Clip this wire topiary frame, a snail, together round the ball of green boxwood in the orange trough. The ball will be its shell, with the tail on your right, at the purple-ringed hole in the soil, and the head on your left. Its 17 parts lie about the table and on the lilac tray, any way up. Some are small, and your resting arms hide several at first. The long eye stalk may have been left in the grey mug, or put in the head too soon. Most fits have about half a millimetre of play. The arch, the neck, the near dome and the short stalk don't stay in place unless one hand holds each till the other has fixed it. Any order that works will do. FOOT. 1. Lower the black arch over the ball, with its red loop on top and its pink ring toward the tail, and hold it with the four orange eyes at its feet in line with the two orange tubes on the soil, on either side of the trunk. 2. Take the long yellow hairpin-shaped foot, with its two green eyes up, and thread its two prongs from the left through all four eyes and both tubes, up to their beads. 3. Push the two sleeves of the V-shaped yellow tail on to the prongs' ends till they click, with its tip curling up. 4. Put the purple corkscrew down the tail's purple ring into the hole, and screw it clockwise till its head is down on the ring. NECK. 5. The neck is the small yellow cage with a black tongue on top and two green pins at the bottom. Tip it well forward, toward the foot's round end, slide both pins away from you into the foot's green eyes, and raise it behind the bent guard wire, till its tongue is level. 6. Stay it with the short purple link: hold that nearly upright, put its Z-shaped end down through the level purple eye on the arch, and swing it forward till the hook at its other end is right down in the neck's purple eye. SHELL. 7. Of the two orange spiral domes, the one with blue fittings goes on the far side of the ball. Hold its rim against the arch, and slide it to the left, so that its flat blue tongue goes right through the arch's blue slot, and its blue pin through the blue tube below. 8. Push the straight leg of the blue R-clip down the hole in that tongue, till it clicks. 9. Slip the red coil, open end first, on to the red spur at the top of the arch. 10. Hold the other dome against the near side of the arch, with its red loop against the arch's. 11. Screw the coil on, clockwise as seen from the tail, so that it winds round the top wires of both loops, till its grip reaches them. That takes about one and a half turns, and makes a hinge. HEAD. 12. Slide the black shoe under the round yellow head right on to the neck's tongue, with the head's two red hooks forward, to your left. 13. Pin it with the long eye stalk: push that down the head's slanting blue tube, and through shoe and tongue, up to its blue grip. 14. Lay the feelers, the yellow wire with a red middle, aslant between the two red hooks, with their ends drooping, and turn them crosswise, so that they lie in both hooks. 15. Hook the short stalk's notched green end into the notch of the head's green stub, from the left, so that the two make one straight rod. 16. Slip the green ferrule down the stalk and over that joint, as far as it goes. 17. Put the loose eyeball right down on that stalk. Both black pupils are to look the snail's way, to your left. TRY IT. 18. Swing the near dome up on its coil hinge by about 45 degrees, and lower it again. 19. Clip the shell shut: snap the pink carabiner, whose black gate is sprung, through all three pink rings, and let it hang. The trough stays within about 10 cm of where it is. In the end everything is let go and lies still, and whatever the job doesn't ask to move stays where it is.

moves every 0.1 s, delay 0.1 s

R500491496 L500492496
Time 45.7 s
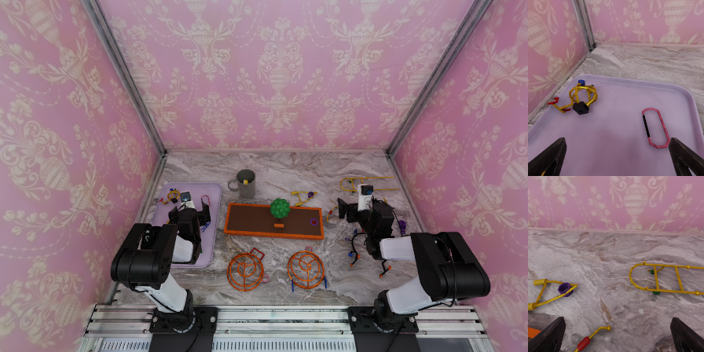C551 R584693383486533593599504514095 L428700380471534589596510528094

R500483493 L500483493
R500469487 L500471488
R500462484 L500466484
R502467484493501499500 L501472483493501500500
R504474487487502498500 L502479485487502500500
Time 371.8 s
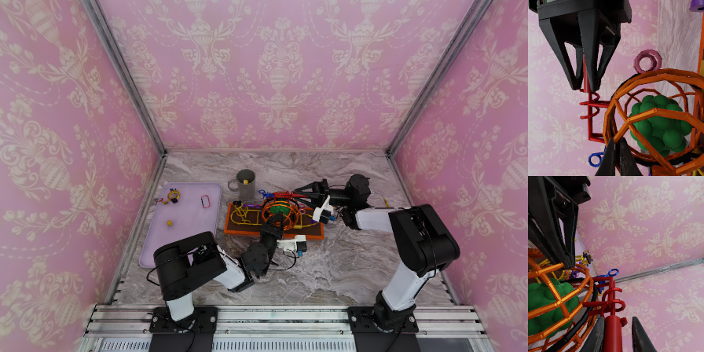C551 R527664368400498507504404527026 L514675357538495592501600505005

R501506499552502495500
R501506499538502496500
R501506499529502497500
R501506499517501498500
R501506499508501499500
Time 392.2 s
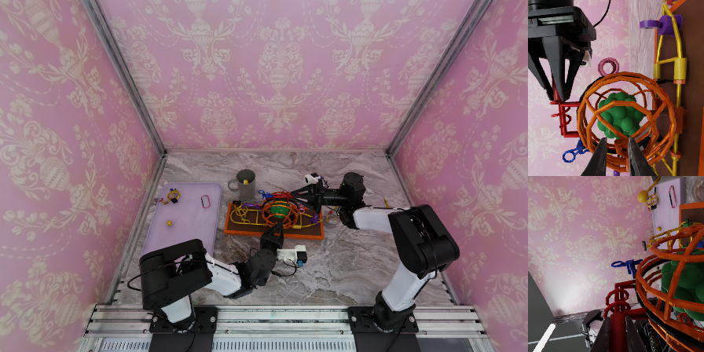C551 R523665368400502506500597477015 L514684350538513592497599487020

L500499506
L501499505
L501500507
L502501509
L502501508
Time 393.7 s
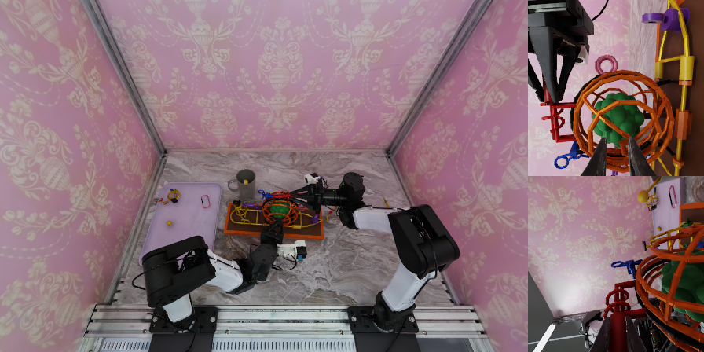C551 R523665368400502507500597477015 L514684354537514592499599485020

hold
hold
hold
R501500500500500500522 L496499488500501501500
R501500500500500500522 L492497476
R513500499500500500518 L489496480496502508500
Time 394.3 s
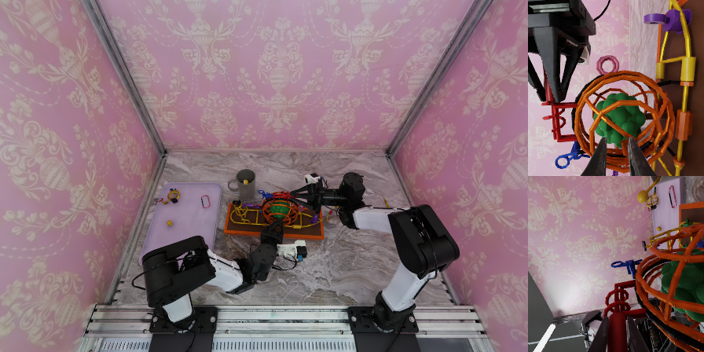C551 R523665368400502507500597477017 L514684354537514592500599486020

R526499499 L486496491493502514500
R538498503506501500500 L481499502489502519500
R542496505512501500500 L480506505486504524500
R528495514526498498500 L475512498482506526500
R513497522538496496500 L470515491480507526500
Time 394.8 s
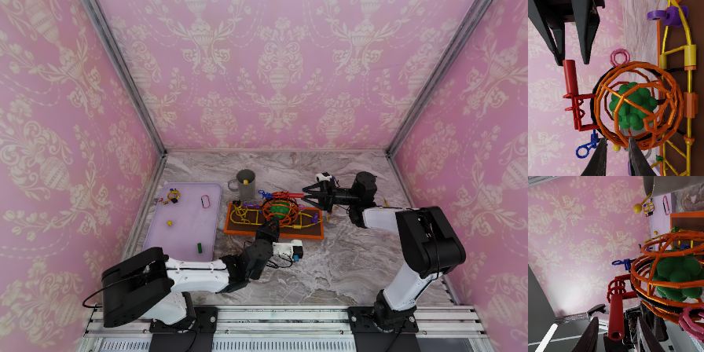C551 R533666370400502509500597477035 L511677351539521590492598481020

R494498530546495495500 L461518484477507526505
R483504535549495494500 L455519481476506525505
R475512533548495494500 L445520485472502524500
R470514532549495494500 L437521490468499524500
R468515531550496494500 L433524504466493521500
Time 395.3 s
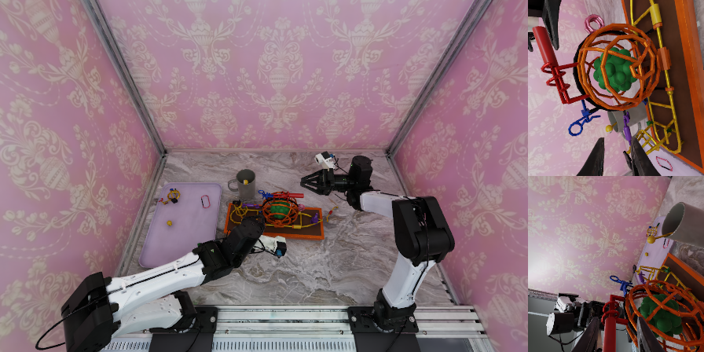C551 R532664382400504504505594533035 L495674351533550580471586458025

R468517532550497494500 L434526512465490517500
R468518530550497493500 L437530515465487512506
R468520529550496493500 L439529514466486507506
R467522525550495493500 L439523510469486501505
R467525523549494493500 L439517508472485496500
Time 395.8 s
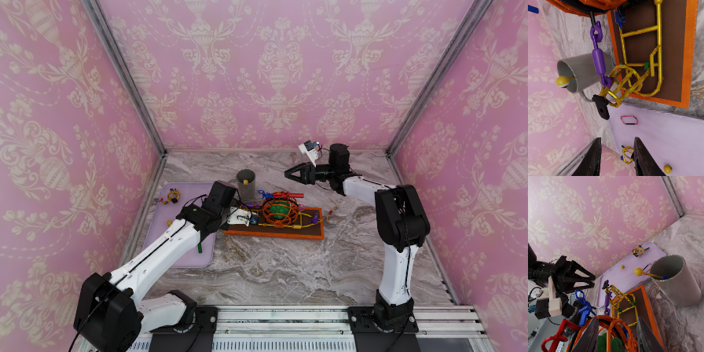C551 R519667392400509500505557582035 L468679365507579561479561424031

R466528519548493493500 L442513510474486494500
R466529517548492493500 L447511513475487492500
R466530514548491494500 L457509516476490493500
R467530512548490494500 L464507516478492493500
R467532507547489494500 L472506514480495495500
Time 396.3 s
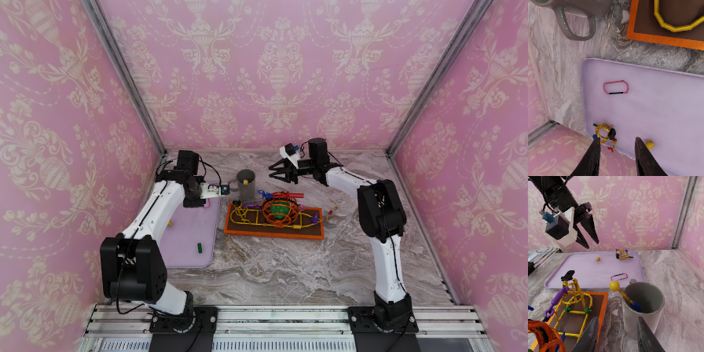C551 R505672399401516496496499600035 L442681380500591541507541409032

R466533504547487494500 L476504512481497495500
R467531496538487495500 L477507510482497496500
R468530489530487496500 L476510510482497496500
R480525490517491497500 L473516506482497495500
R490520496509495497500 L471520505481497495500
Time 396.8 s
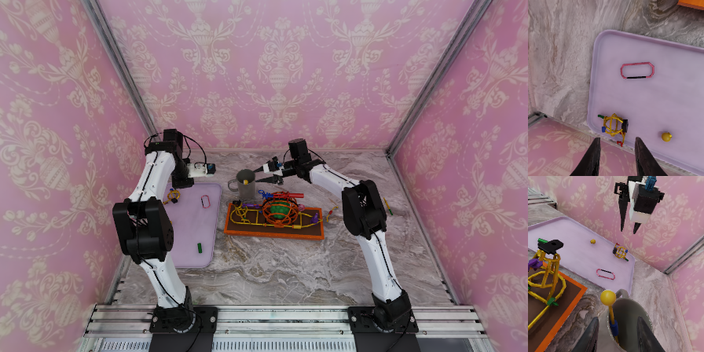C551 R491678397403523490479451585035 L429680395500596529519529406032

R498516502503498498500 L469524501481496494500
R501513504 L470526499482497494500
R501513504 L468534493481496493500
R501514504 L467539490481496492500
R501512504 L478541486483498493500
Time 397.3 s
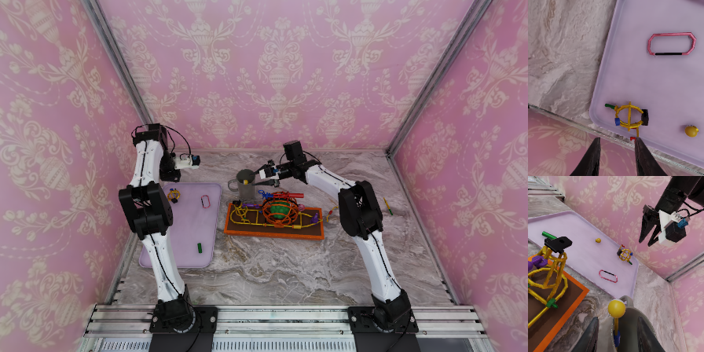C551 R489680396404525487475446580035 L411689405501598518531517406032

R502508503 L492539484486500493500
R501502502 L506525481489503494500
R500498501 L512513484492504495500
R499497501 L511509486493504496500
R499498500 L511507487493504496500
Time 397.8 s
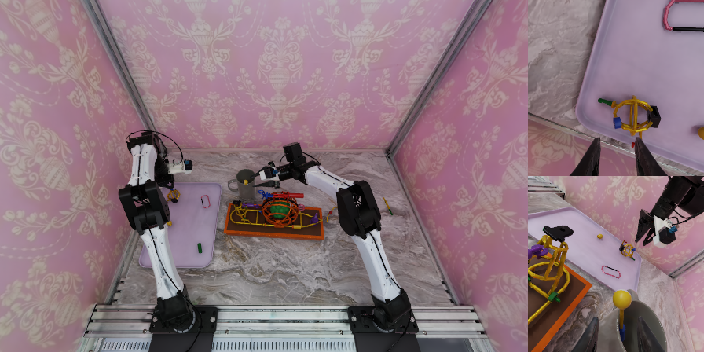C551 R489683396404526487475448582035 L404699404503599511536509407032

L511506487493504496500
L511506487493504496500
L510506488494504497500
L508506490495503497500
L505505493496502498500
